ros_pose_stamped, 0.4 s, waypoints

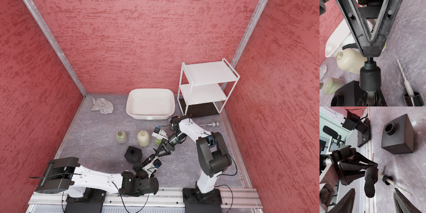R 185 -75 148, -45 74 -50, 71 -4 -70, 60. L 153 -20 116, 87 -23 -45, -47 -67 -57, 11. Camera -110 -89 898, 64 1 -77, 1 -100 0
right_pose: {position: {x: 0.1848, y: -0.0753, z: 0.1477}, orientation: {x: -0.722, y: -0.478, z: -0.020, w: 0.500}}
right_gripper: {position: 0.0600}
left_pose: {position: {x: 0.1534, y: -0.0201, z: 0.1161}, orientation: {x: -0.756, y: 0.389, z: -0.514, w: 0.113}}
left_gripper: {position: 0.0107}

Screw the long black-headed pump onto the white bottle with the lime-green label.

right_pose: {position: {x: 0.1763, y: -0.0530, z: 0.1412}, orientation: {x: -0.721, y: -0.482, z: -0.041, w: 0.497}}
right_gripper: {position: 0.0597}
left_pose: {position: {x: 0.1534, y: -0.0201, z: 0.1162}, orientation: {x: -0.756, y: 0.389, z: -0.513, w: 0.113}}
left_gripper: {position: 0.0046}
